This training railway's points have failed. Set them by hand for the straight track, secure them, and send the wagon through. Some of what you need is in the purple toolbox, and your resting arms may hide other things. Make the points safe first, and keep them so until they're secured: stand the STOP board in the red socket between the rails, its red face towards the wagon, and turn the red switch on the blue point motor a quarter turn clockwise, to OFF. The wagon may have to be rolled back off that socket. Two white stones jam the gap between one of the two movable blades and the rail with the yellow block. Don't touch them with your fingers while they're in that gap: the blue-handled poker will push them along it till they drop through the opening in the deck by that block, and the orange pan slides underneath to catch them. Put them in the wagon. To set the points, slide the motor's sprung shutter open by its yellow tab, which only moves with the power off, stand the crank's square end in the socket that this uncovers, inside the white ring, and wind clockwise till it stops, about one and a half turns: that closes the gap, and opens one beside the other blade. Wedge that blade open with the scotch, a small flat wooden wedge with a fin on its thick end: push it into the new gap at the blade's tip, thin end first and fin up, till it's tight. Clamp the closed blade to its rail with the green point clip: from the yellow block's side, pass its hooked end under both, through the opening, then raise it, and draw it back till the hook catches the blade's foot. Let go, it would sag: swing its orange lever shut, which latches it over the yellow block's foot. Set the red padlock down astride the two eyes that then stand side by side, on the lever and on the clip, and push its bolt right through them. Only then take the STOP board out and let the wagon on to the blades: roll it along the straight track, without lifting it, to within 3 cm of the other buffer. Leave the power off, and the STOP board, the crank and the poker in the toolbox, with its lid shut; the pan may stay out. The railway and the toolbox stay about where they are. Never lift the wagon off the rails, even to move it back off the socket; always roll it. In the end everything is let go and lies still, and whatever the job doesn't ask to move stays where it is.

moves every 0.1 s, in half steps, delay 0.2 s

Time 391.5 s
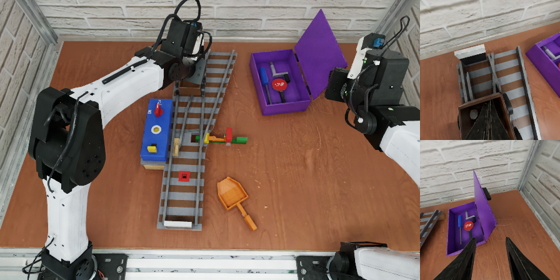C564 R589634360513554583598507481050 L496656388522573564595500468000

R506472502510506500500 L500498546508506496500
R506474502510506500500 L500498548508506496500
R506474502510506500500 L497498546508506496500
R506474502510506500500 L496498540507506495500
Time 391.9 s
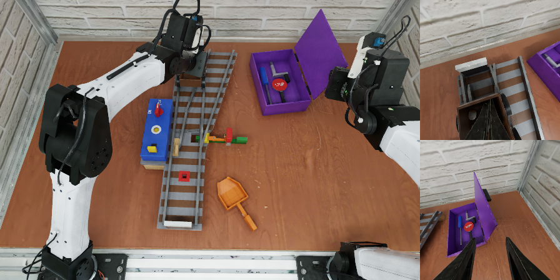C564 R589634360513553584598507481050 L497655394524571567594500467000

R506474502510506500500 L495500529505504497500
R506474502510506500500 L495500529505504497500
R504476501508506499500 L494502531505504497500
R502482501507504501500 L496502535505504497500
